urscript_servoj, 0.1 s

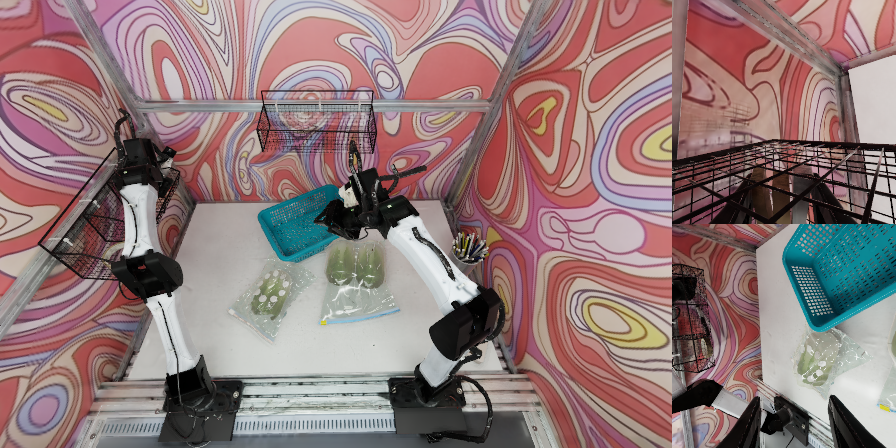R joints 29 96 103 -53 -28 48, 350 -30 320, 32 70 -63, 0 -67 -75, 46. L joints 17 136 155 -61 -21 43, 549 529 302, 57 55 -61, -4 -73 -68, 37. Camera -124 -55 897, 64 -1 -77, -2 -100 0
servoj([0.5033, 1.6829, 1.7945, -0.9180, -0.4967, 0.8387]) # right
rq_move(126) # right
servoj([0.2928, 2.3705, 2.7023, -1.0592, -0.3716, 0.7465]) # left
rq_move(152) # left

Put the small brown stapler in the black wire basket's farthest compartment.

rq_move(128) # right
servoj([0.2932, 2.3668, 2.7013, -1.0401, -0.3686, 0.7495]) # left
rq_move(115) # left
